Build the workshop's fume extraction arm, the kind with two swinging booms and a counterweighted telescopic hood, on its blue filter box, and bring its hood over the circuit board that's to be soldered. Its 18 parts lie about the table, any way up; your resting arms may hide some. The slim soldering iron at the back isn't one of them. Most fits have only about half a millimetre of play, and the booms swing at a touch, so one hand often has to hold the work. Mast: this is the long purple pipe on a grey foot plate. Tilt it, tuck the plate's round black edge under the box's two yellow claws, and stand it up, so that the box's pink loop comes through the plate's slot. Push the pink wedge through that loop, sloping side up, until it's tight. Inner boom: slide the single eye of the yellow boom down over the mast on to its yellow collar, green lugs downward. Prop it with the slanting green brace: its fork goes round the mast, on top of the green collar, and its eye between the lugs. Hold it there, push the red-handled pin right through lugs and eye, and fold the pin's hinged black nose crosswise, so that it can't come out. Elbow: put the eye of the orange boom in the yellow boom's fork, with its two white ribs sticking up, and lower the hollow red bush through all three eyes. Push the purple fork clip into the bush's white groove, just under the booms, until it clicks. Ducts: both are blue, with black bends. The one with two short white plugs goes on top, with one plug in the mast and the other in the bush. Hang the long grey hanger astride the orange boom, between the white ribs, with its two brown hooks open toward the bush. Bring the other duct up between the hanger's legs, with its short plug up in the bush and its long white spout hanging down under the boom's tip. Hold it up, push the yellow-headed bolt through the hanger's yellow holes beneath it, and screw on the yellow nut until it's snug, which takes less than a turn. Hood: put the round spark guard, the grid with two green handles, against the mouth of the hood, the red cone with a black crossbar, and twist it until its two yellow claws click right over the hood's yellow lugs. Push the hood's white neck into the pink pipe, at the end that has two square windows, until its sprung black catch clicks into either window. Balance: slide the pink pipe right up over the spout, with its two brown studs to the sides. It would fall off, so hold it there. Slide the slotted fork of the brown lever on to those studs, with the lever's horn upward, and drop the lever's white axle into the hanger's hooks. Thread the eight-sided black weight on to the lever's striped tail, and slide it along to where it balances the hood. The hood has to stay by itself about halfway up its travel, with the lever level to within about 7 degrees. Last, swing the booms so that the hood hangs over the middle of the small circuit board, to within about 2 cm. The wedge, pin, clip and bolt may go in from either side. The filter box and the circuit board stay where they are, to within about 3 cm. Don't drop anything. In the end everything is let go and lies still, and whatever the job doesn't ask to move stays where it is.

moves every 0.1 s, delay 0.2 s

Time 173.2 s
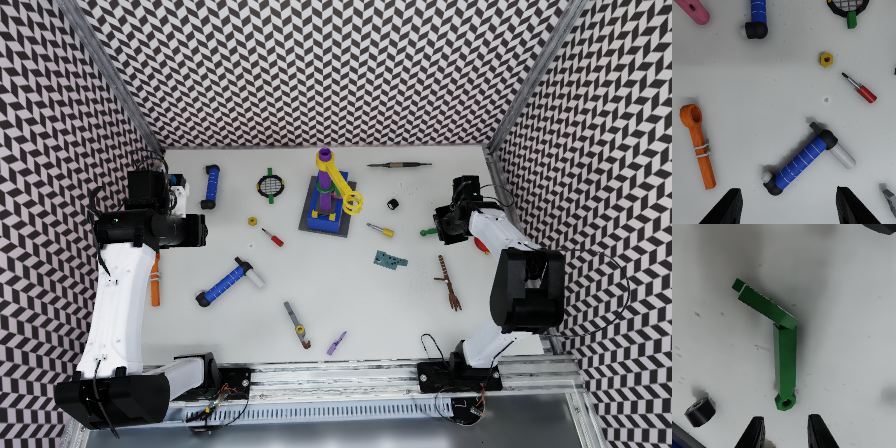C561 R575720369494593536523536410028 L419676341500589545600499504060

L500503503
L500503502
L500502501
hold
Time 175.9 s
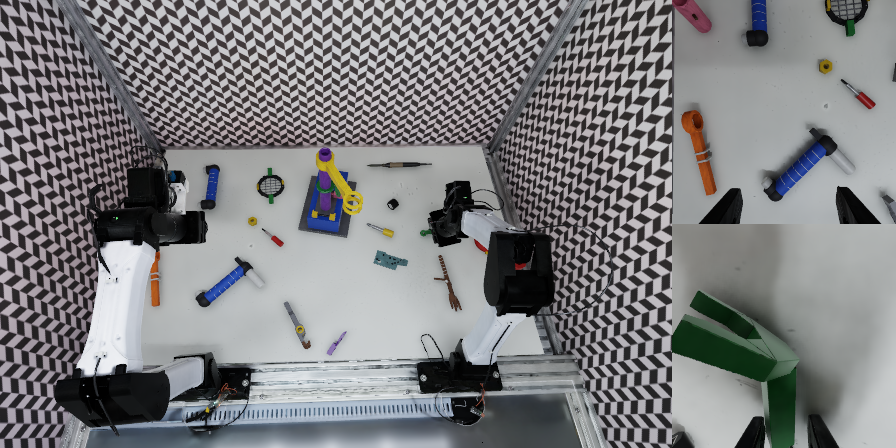C561 R575732372494594534524535409028 L419675342500589546600499504060

R498499502
R498499502
hold
hold
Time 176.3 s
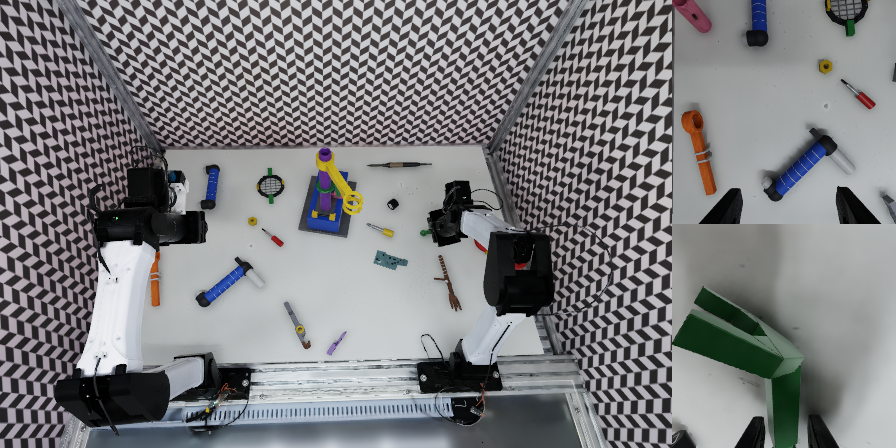C561 R574731373493593535524535410028 L419675342500589546600499504060

hold
hold
R501499501501500500472
R501499501500500500472
R501500500500500500484
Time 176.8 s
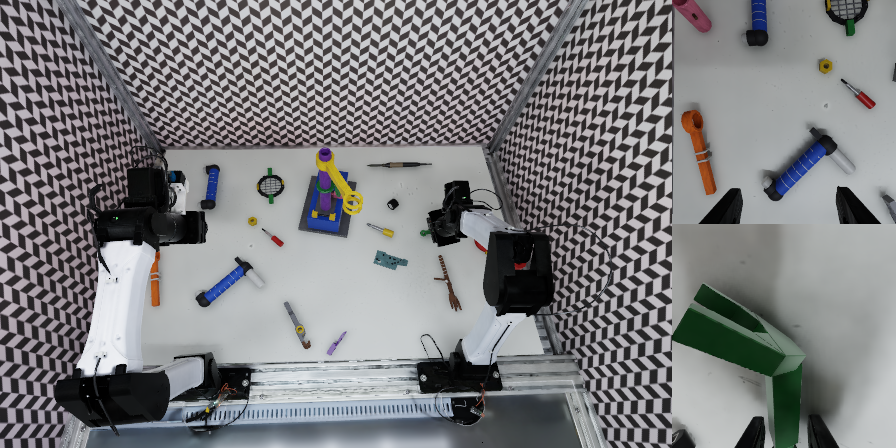C561 R574732373493593535524536410023 L419675342500589546600499504060

R501500500500500500484
R501500500500500500484
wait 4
R500493500 L506502502504504499474
R500487500 L512503504507508498474
R492479496500497503490 L519505504512514497486
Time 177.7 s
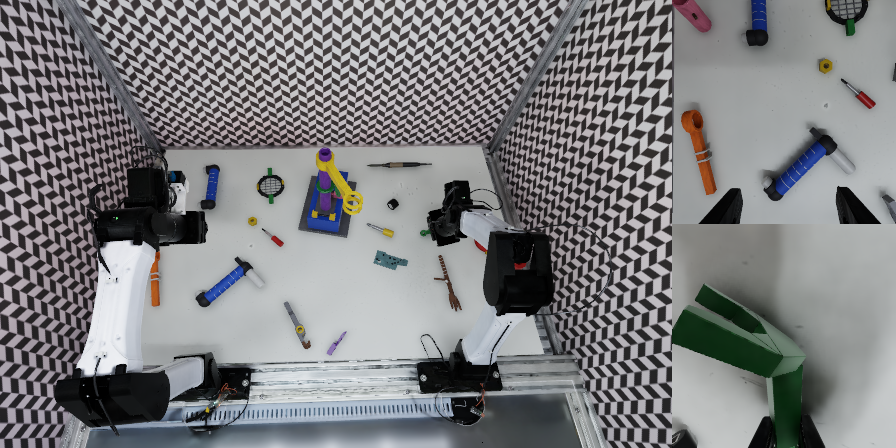C561 R574732373493593535524536410017 L419675342500589546600499504060

R483471492500495506490 L526504503516519496500
R472466488501491511490 L529501502518522496500
R463463486502488515490 L530498504519523496500
R464469488502489514490 L525496505516519497500
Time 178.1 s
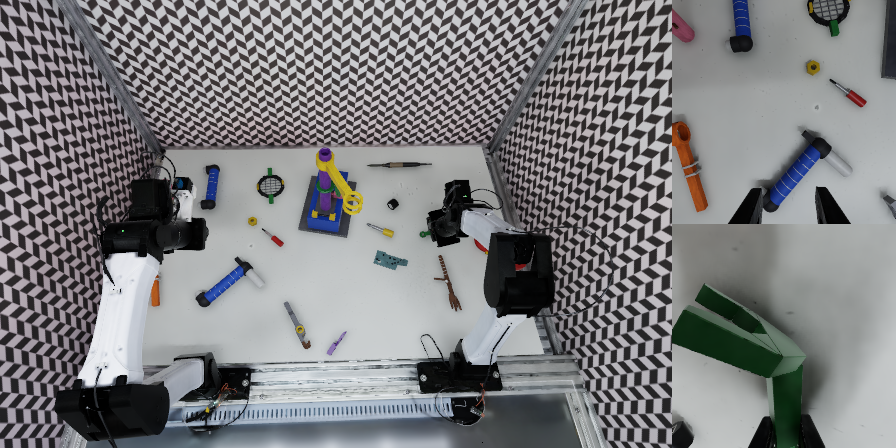C561 R572730371490594532524534409017 L423679342506585552600497494035

R461472485501488516490 L525497504516519497500
R459474483501488517490 L526498503517520497500
R464476484501489515490 L523499501515518497500
R461475482501488516490 L525498501516519497500
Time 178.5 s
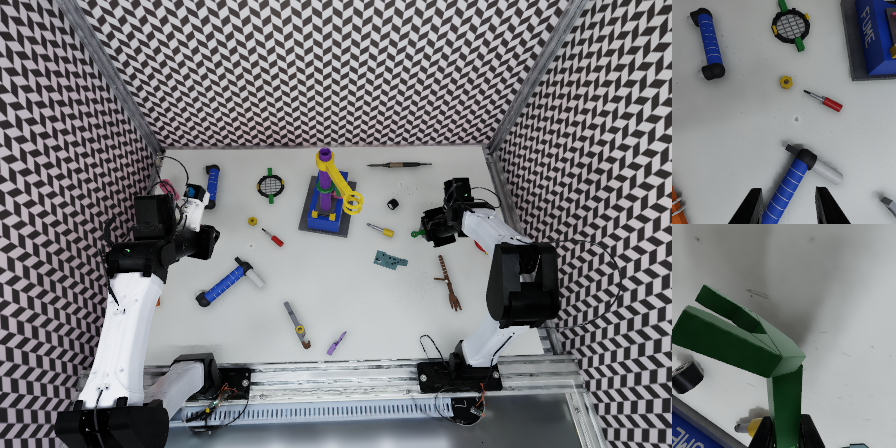C561 R563723367474592531527537411017 L429680342518578560597496477035

R459476478500487517490 L526497502517520496500
R463480478500488515490 L524498501515518497500
R461478477500488516490 L525497501516519496500
R460476476500487517490 L527497501517520496500
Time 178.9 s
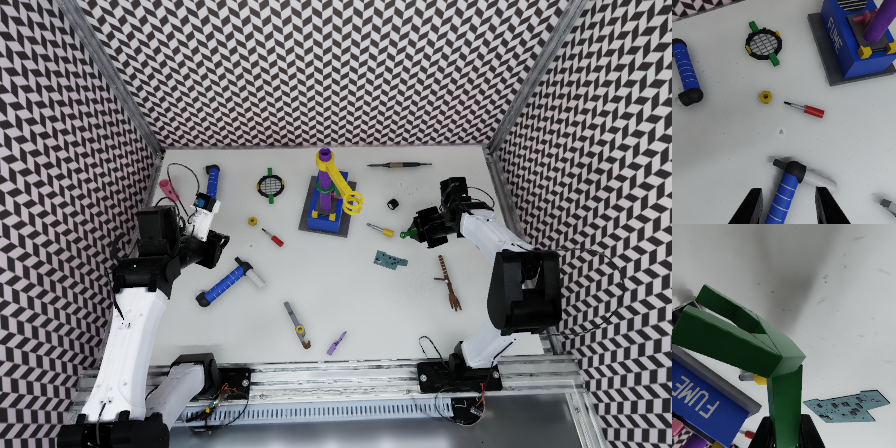C561 R553717363458587527530541414017 L434682341529571565592497462035

R464478479500488516490 L525498500516518497500
R462476477500488517490 L526497500517519497500
R460475475500487518490 L527495501518520496500
R464477477500488516490 L524495501517518496500
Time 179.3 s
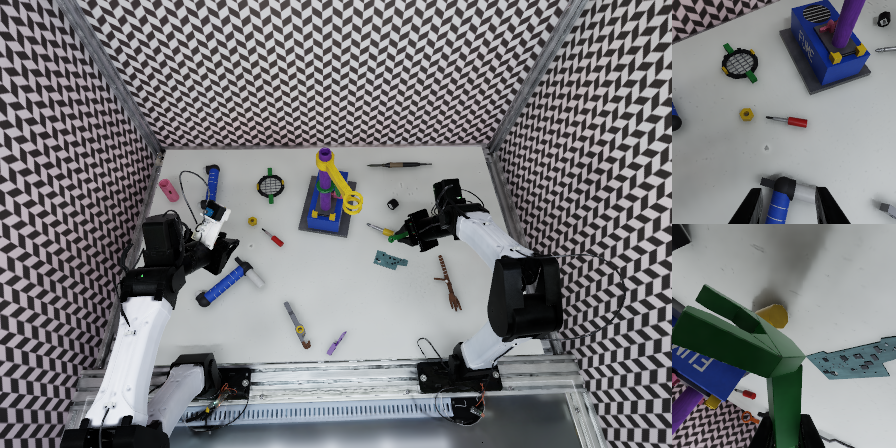C561 R543713358444580521533545417017 L440684341540563566586500449035

R462475476500488517490 L525495501517519496500
R461474476500488518490 L526494500519520496500
R465475478500489517490 L524494500517519496500
R463472479501489518490 L525495499518519496500
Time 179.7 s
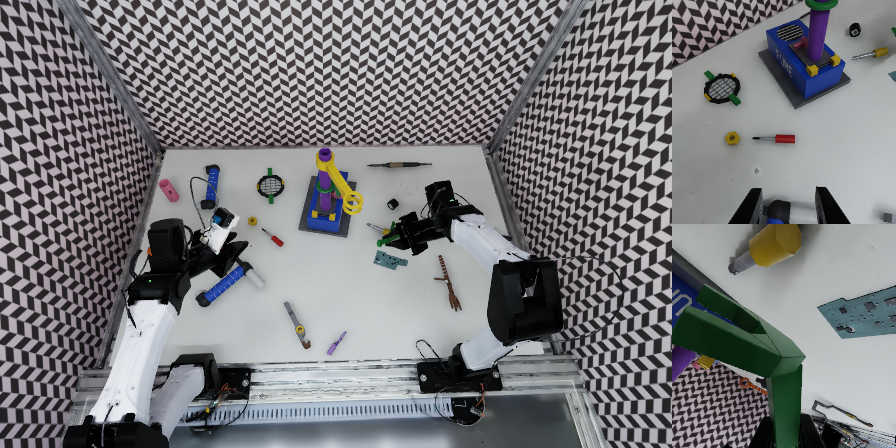C561 R533709352432572513535548420017 L445686341551555566578504437035

R462471479501489520490 L527495499519520496500
R466473481501490518490 L524497499516518496500
R464471480501489519490 L524497498516519496500
R462469481502489520490 L525496498518520496500
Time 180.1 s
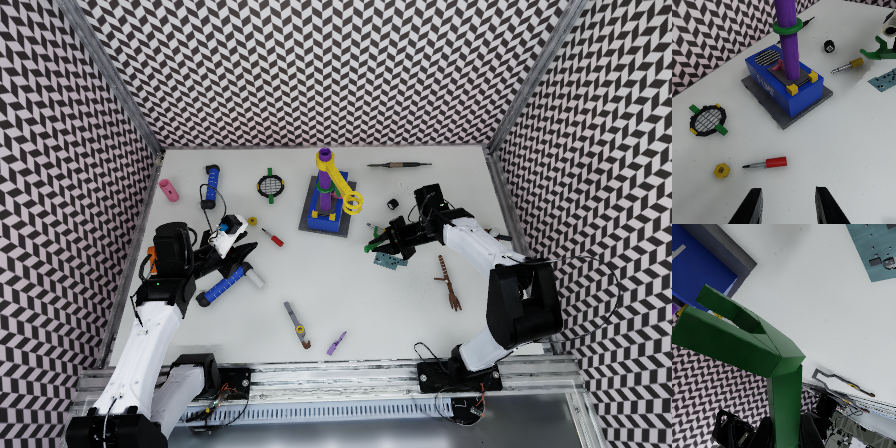C561 R522705346422562504537551422017 L451687342562545564568510427035

R466471482502490519490 L523497496517518496500
R465470481502489520490 L524498495517519496500
R463467481502489521490 L524496494518520496500
R467469483502490519490 L522496494517518496500
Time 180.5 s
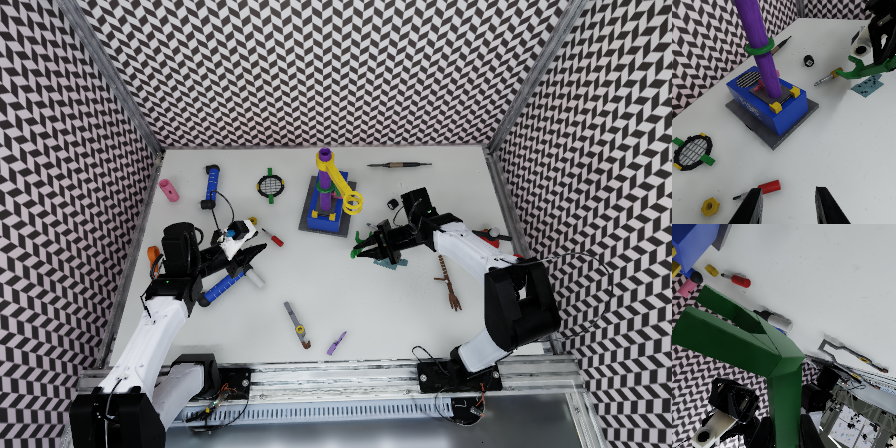C561 R512701341414550495536555425017 L456688343572537559557517419035

R466468481502488520490 L523497492517519496500
R465466481502488521490 L524497491518520496500
R469469482502489519490 L521497491516518496500
R480476487501492514490 L523499489518520496500
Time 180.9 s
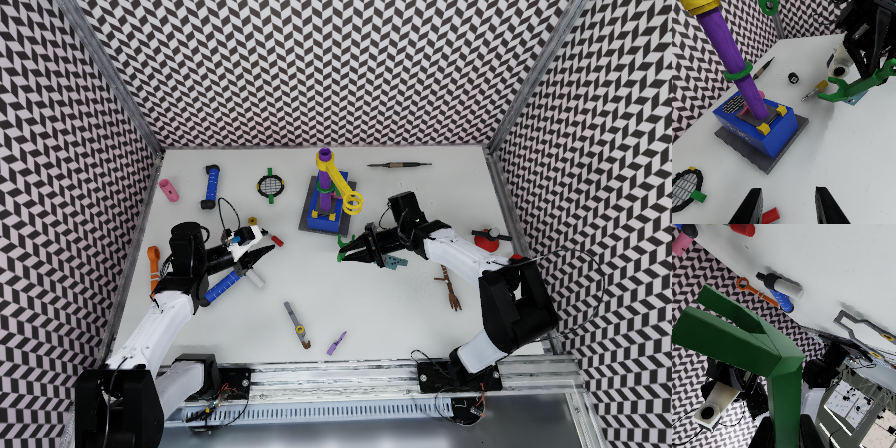C561 R502696336408536487534560427016 L462689343581529551545525414035

R491482494501495509490 L525499488519522495500
R497488497501497506490 L528502486521524495500
R499492496501497504490 L528503485521525495500
R499493496501497504490 L527501484523525495500
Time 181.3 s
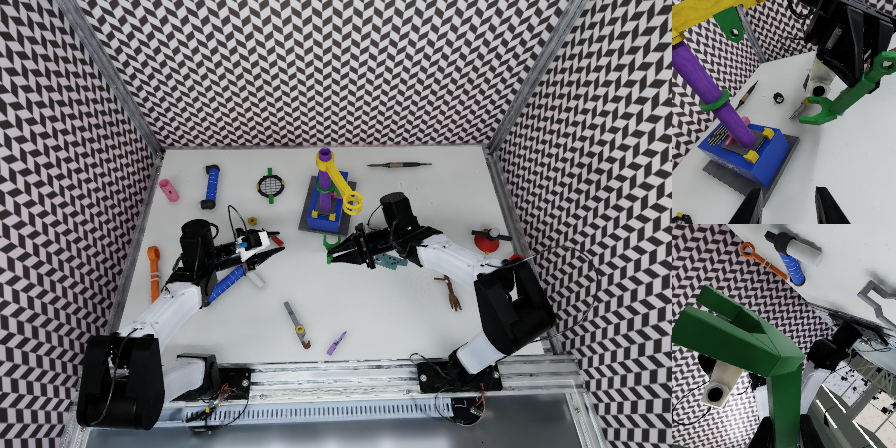C561 R496691333405526481532563429016 L469690343590521539531534411035

R499494495501497503490 L526500484523526494500
R499495496501497503490 L518495487520519495500
R500497497 L517492490520518495500
R500498497 L516490491519517495500
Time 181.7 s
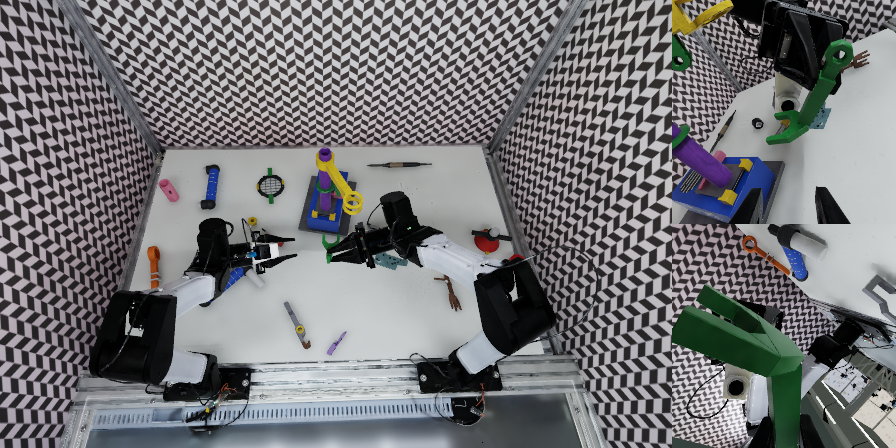C561 R496689333405524480531564430016 L477695341597514522513545412035

L516494492517517495500
L511497491512513496500
L509497491511511497500
L509496492511511497500
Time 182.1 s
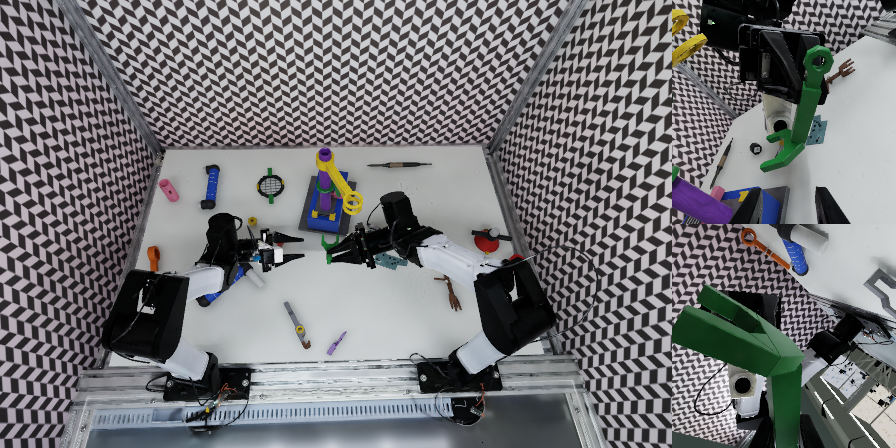C561 R496689332405523479531564430016 L481695340599509510503557418035

L510497493511512497500
L510499493509512497500
L510500492509512497500
L508500492507510497500
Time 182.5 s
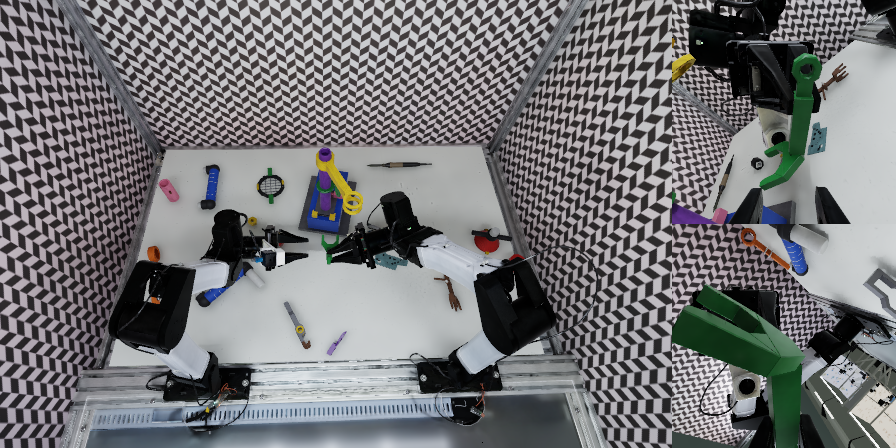C561 R496689332405523479531564430016 L484694340600507502497563423035

L505500492505507498500
L502499493504505498500
L501498493503504498500
L501499494502504499500
